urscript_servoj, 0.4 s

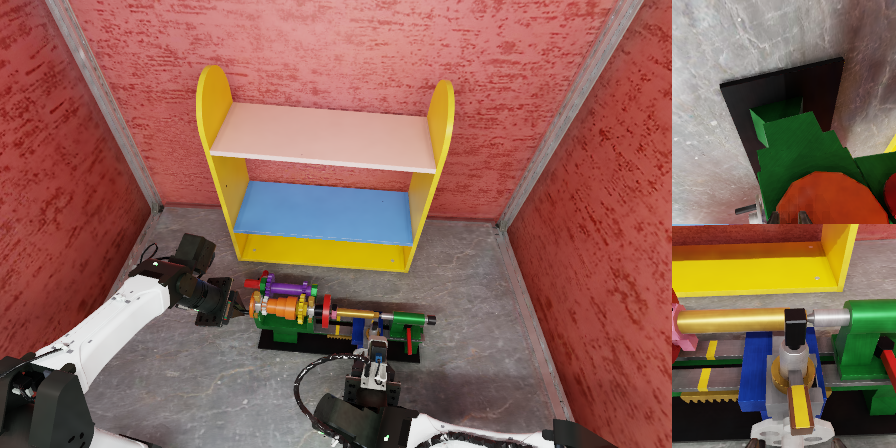R joints 73 73 35 -23 64 59, 217 -119 148, 92 -8 -38, -8 -100 1, 34. L joints -11 87 66 -51 23 -97, 309 178 144, 20 -44 -87, 96 -7 25, 9. Camera -60 -33 882, 66 0 -75, 4 -100 3
servoj([1.2690, 1.2772, 0.6057, -0.4097, 1.1222, 1.0338]) # right
rq_move(161) # right
servoj([-0.1841, 1.5199, 1.1453, -0.8841, 0.4096, -1.6935]) # left
rq_move(229) # left

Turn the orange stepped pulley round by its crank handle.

rq_move(162) # right
servoj([-0.1832, 1.5352, 1.1108, -0.8439, 0.4124, -1.6926]) # left
rq_move(255) # left
